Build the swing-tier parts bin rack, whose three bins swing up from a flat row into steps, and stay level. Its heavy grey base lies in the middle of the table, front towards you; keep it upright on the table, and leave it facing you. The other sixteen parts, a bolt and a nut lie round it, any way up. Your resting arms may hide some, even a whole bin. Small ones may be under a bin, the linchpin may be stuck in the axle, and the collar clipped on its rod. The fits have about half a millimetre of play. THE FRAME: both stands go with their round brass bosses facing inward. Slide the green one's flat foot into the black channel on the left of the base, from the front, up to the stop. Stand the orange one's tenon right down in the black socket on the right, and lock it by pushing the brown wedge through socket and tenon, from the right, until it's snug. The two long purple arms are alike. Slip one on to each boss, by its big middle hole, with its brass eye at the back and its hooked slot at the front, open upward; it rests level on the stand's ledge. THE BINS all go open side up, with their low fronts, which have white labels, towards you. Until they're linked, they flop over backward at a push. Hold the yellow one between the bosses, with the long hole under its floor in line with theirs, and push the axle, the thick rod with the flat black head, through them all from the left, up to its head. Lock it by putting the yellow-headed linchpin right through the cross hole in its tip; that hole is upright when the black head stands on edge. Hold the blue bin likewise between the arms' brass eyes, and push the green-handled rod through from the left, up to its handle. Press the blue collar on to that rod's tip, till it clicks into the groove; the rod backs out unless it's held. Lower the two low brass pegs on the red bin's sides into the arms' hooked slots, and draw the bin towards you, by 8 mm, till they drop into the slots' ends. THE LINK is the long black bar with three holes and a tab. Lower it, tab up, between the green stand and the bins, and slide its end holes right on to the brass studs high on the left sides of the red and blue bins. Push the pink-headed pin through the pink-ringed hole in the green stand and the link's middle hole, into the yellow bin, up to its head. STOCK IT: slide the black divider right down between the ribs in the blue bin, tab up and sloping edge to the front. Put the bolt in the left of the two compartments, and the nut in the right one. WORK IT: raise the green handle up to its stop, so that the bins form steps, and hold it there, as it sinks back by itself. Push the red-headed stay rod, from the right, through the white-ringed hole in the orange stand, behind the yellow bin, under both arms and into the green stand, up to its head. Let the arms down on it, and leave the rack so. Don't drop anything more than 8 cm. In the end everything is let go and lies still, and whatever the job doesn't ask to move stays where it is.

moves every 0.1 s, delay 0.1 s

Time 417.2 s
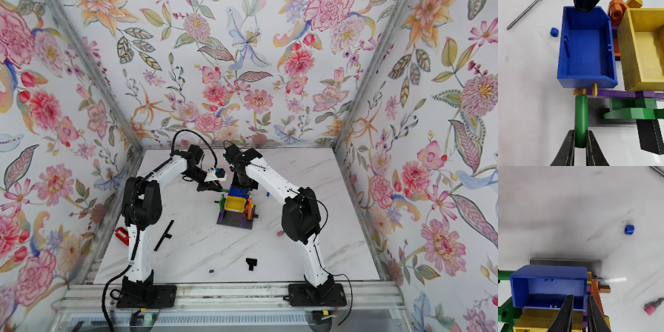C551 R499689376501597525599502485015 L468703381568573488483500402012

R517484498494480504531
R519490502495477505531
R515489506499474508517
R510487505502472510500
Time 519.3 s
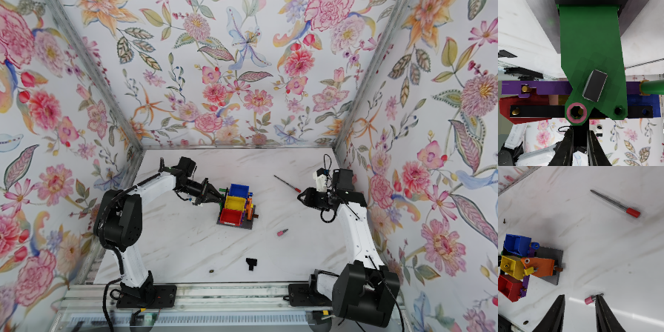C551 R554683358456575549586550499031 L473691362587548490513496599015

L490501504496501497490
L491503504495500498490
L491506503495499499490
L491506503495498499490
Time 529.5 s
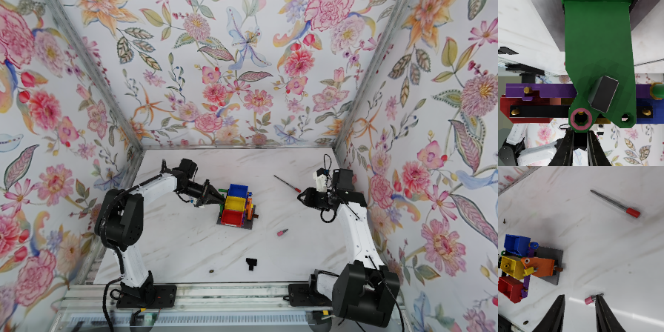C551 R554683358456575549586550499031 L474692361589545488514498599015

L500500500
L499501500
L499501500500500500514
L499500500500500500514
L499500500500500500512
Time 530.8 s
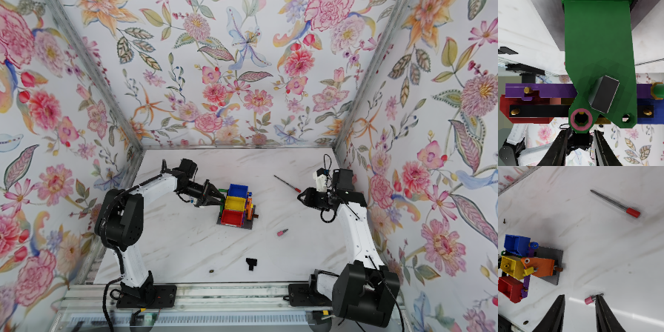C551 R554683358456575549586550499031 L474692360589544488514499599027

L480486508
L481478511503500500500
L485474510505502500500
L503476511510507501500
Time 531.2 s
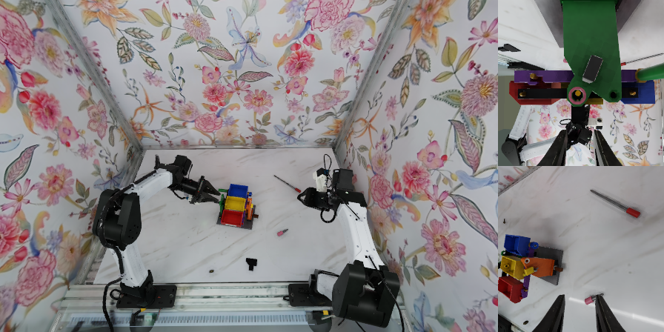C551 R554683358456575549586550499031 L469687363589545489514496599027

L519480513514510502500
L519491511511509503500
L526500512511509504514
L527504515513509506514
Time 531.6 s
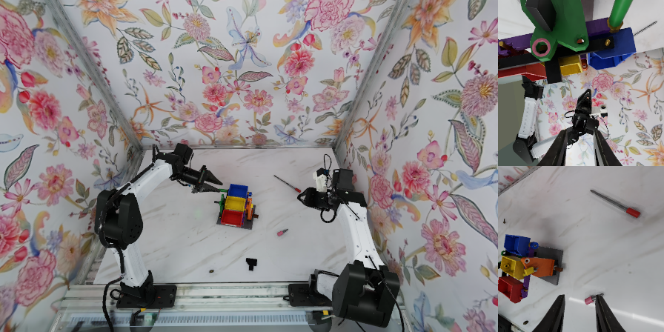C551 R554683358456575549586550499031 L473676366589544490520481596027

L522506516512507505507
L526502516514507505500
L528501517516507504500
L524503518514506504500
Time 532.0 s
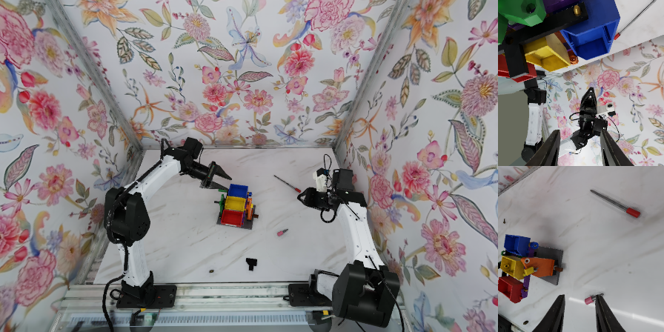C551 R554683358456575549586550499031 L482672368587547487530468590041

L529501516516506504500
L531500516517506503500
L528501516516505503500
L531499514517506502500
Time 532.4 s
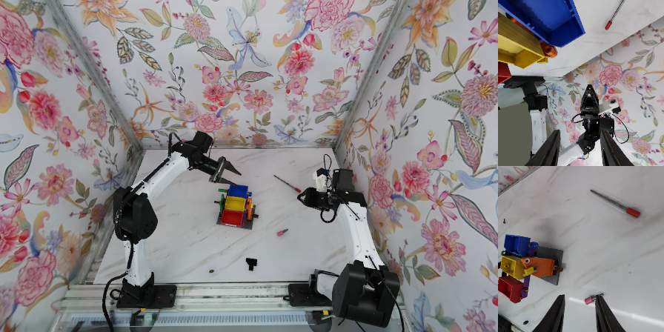C551 R554683358456575549586550499031 L492667370586549487537455582041

L533498514518506502500
L530499515517505502500
L534499512519506501500
L536500510520506501500
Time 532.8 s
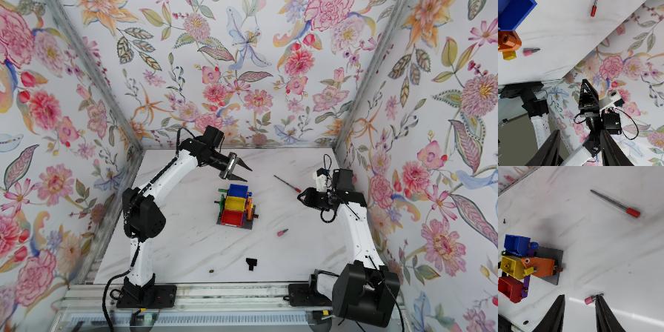C551 R554683358456575549586550499031 L502661370586549488542443570041

L529504511517504501500
L527515510520505503500
L525525510523505504500
L526534510526506505500
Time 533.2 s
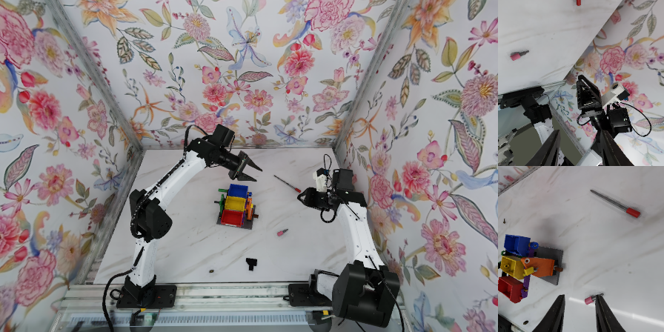C551 R554683358456575549586550499031 L510658368586550489547433557041

L526542509528507506500
L525542507530508506500
L523536508532508505500
L521530508533508504500
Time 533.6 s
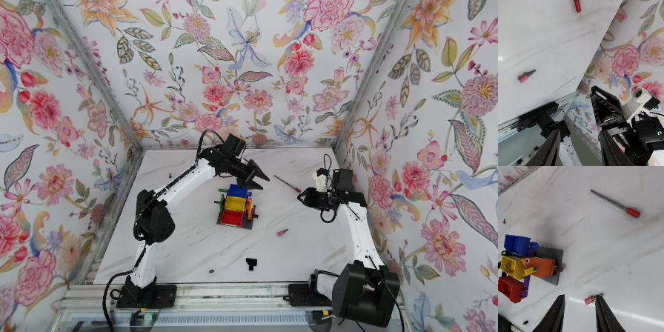C551 R554683358456575549586550500031 L517668366582556491555427541041

L520525507534509504500
L519521506535509503500
L519517505536509502500
L518515503536509502500
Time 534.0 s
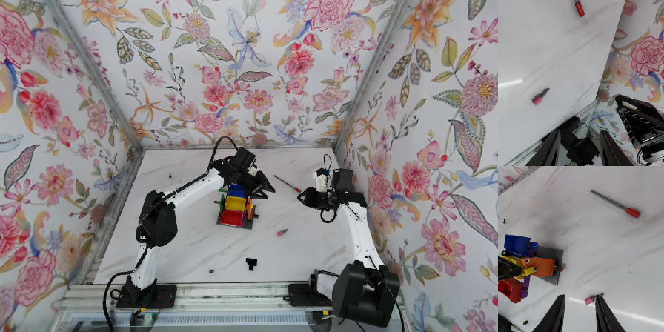C551 R554683358456575549586550500031 L523682362577564495564424514041

L518512503536509501500
L517509503536510501500
L516508503536510501500
L515508503535510501500
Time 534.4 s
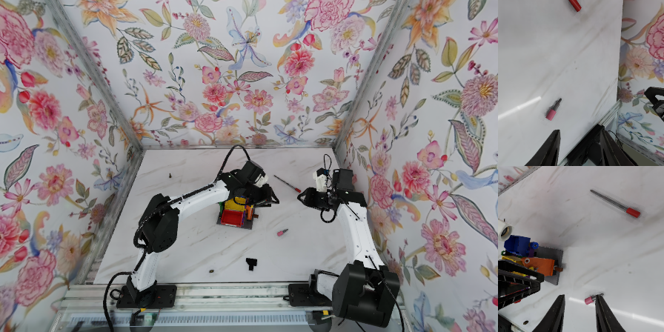C551 R554683358456575549586550500031 L527691356573568501568427487041

L514508502535509501500
L513508501535509501500
L512506500535509501500
L511504500535510501500
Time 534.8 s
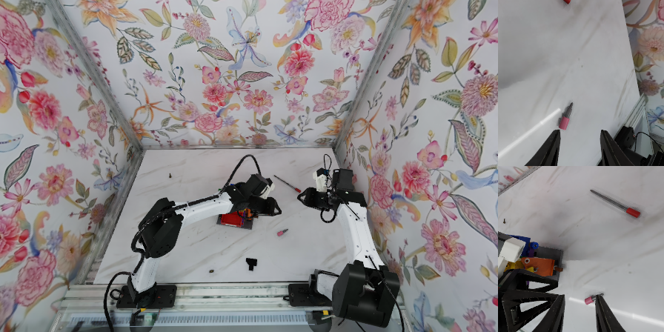C551 R554683358456575549586550500031 L529699351571570507568435465041

L510502500535510501500
L509501499535509501500
L508501498535509501500
L506500498535509501500
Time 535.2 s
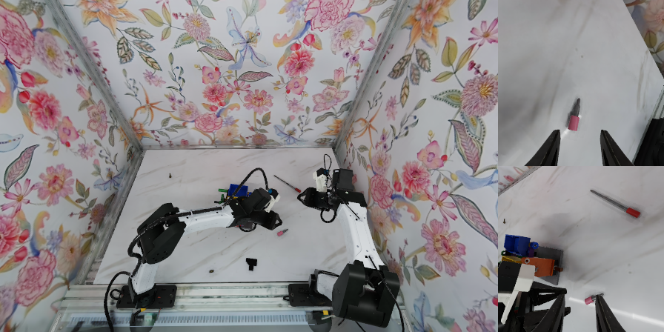C551 R554683358456575549586550500031 L530707343568572515564453439041

L505498498535509501500
L504496498535508501500
L503494499534507500500
L505489504527504498500
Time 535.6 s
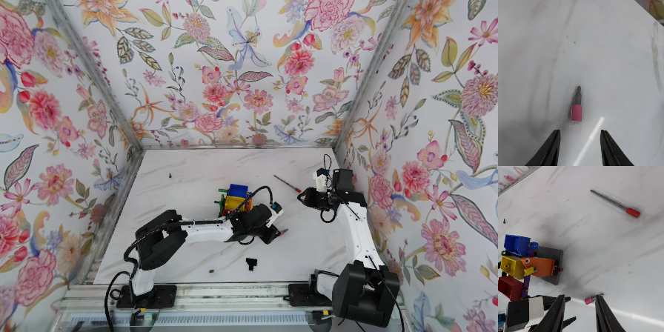C551 R554683358456575549586550500031 L529713336566571524556474422041

L505490509522502497500
L506491513519500496500
L504494511517500497500
L504496510515499497500
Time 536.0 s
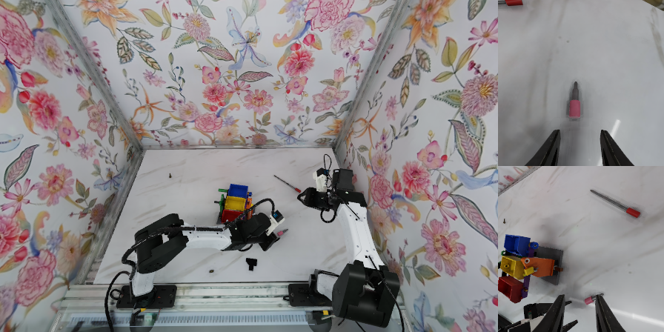C551 R554683358456575549586550500031 L529715334567569529552486416041

L505496508513500497500
L505497508512499497500
L504500508511499498500
L503502507511499498500
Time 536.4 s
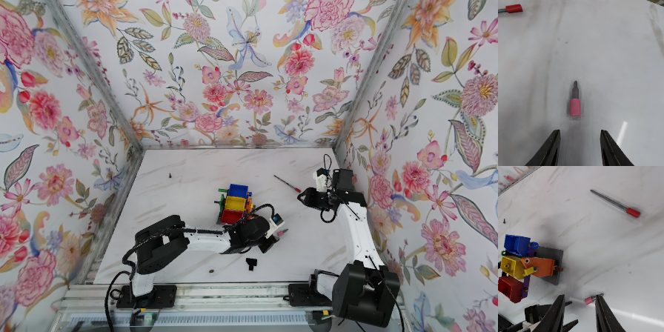C551 R554683358456575549586550499031 L528716333567566533549493413041

L503502507510498498500
L503501508508498498500
L504500510507497498500
L504499511506497498500
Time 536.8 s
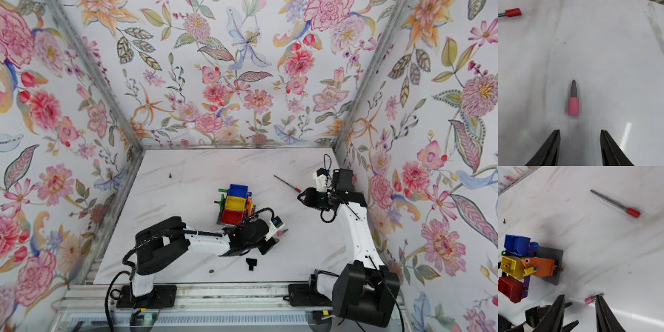C551 R554683358456575549586550499031 L528716333568565534548496412041

L503500510506497499500
L503501510506497499500
L503501510506497499500
L503501510506497499500
L503501510506497499500
L503501510505497499500
L503501510505497499500
L503501510505497499500
L503501510505497499500
L503501509505497499500
L503501510505497499500
L503501508505497499500
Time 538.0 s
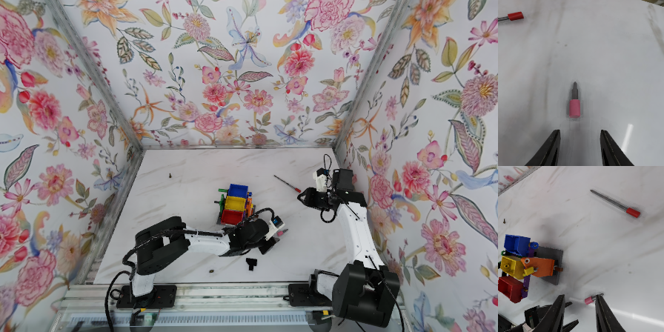C551 R554683358456575549586550499031 L528716333568564535548497413041

L503502507504498499500
L503503507504498499500
L502503507504498500500
L502504506503498500500
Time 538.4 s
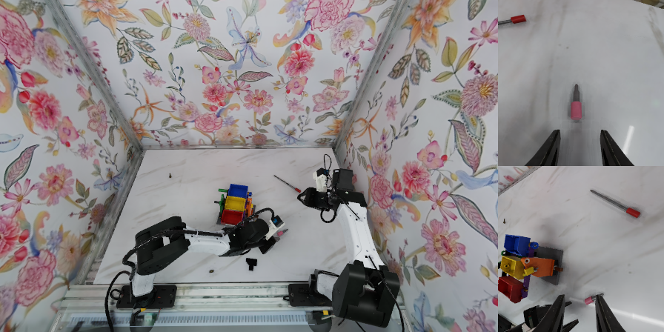C551 R554683358456575549586550499031 L528715334568563536549497413041

L502504506503498500500
L502504506503498500500
L502504506503498500500
L502504506503498500500
L502504506503498500500
L502503505503498500500
L502501504
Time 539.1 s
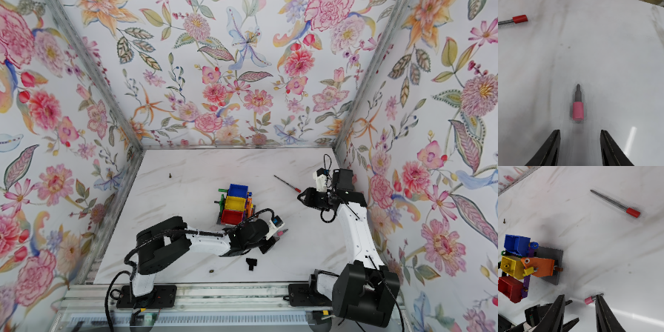C551 R554683358456575549586550499031 L528716334568563538550499413041

L502498502
L503497501
L502498501
L502498500
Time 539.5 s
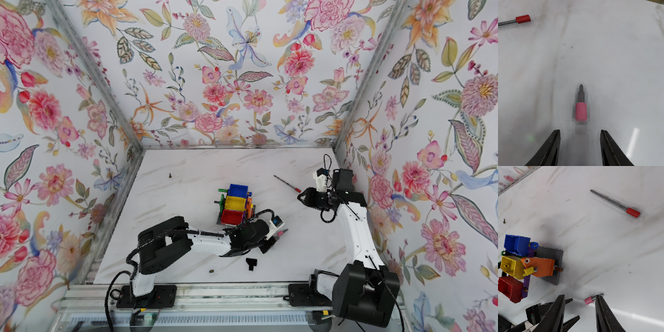C551 R554683358456575549586550499031 L528717335567563539551500414041

L502498500
L506505505
L509510509
L510512511
L511509510
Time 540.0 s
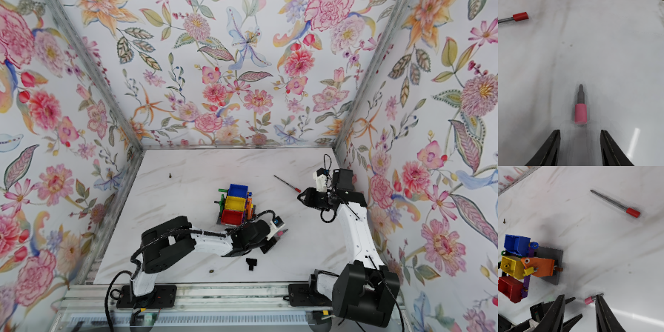C551 R554683358456575549586550499031 L529719336567563539551500414041

L512503508
L512500508501500497500
L509498507500500497500
L507499507
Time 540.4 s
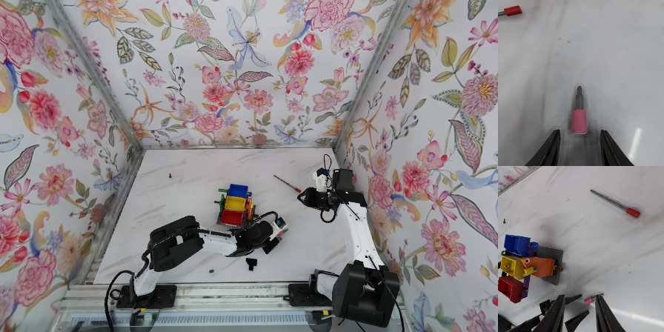C551 R554683358456575549586550499031 L532723337567563539550501413041

L507501507
L508502508
L508503508
L506501507
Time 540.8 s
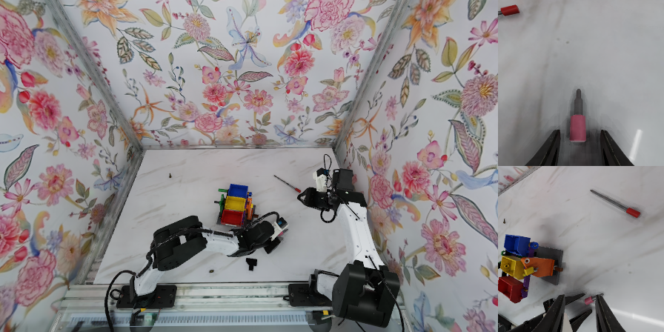C551 R554683358456575549586550499031 L533725337567563539550501413041

L504498506
L503497506
L503497506
L502497506
L502497506
L502497506
L502497505
L502497505
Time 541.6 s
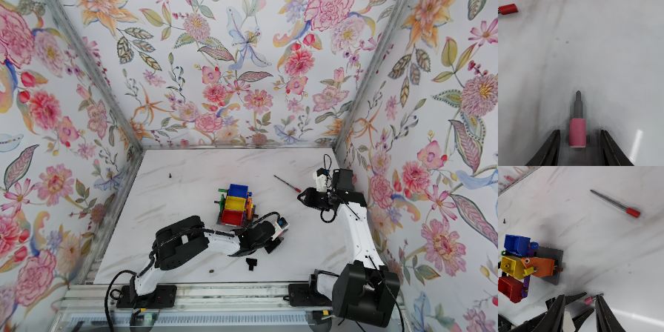C551 R554683358456575549586550499031 L534725338567563539550501414041

L502498505
L502498504
L502498503
L502498503
L502498503
L502498503
L502498503
L502498502
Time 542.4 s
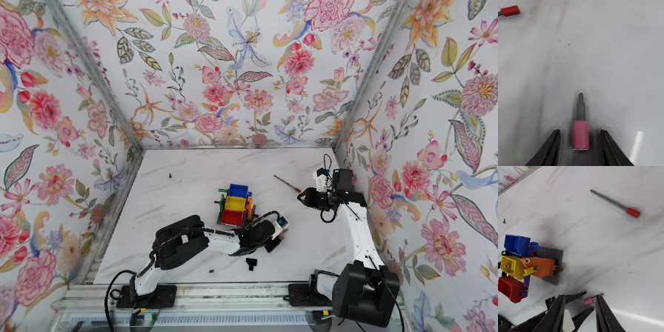C551 R554683358456575549586550499031 L534725339567563540551501414041

hold
hold
hold
hold
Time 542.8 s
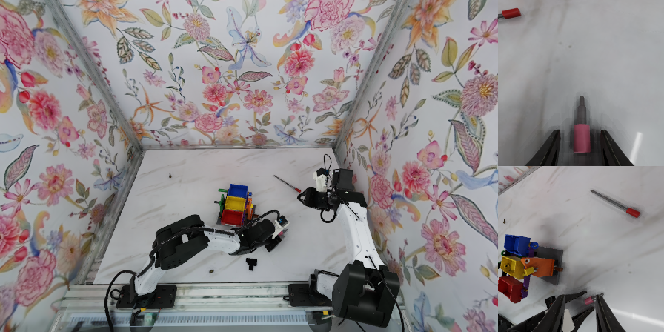C551 R554683358456575549586550499031 L535724339568562540550500414041

L500500500500500500460
L500500501500499500460
L500500500500500500481
L500500500500500500487
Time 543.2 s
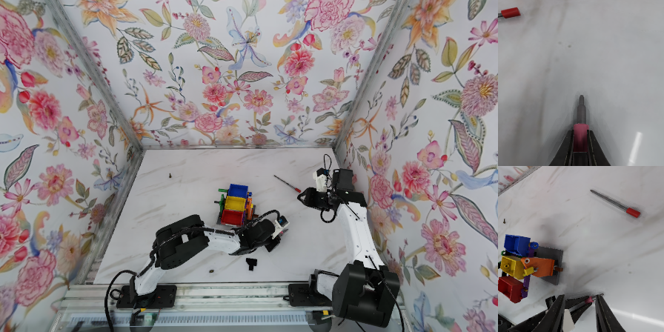C551 R554683358456575549586550499031 L535725339568562539550500414014

L500500500500499500487
L500500500500499500487
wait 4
L499477496500501500490
L498455492
L491436486
L486418481
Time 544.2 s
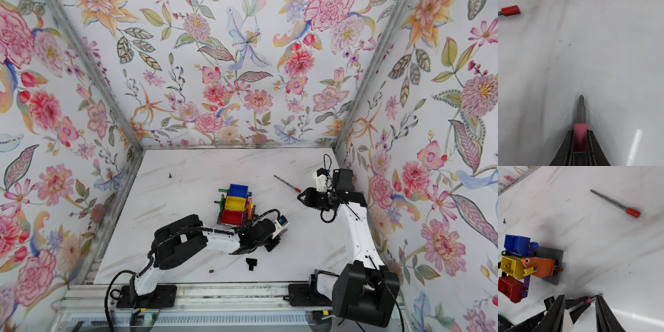C551 R554683358456575549586550499031 L534722339566564539550500414014

L480413481501501498490
L472422480501502501490
L466437496501504508490
L463444512502507513490
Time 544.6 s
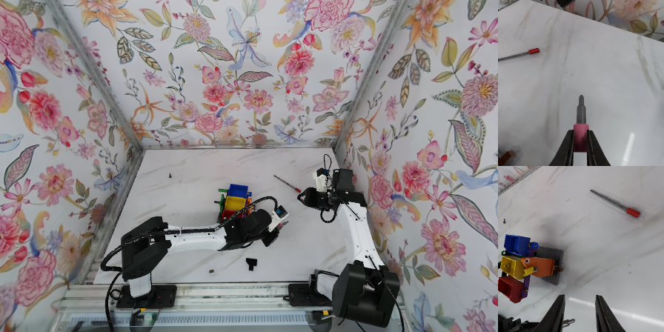C551 R554683358456575549586550499031 L530695335570560539549500413014

L459447521503512516490
L451449525503514517490
L448468518502518517490
L450486510501521516490
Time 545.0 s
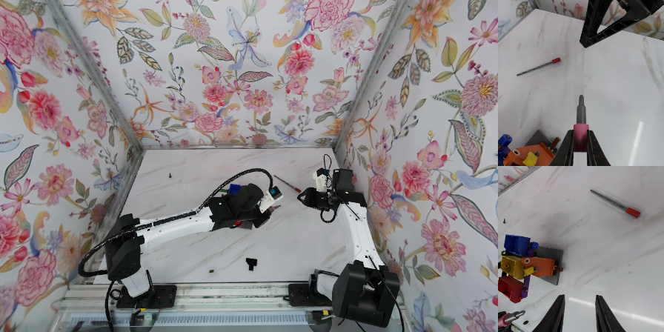C551 R554683358456575549586550499031 L520678346565566538544508411014

L453501504501522515490
L454506503500523512490
L456501503501523508490
L457496504502524505490
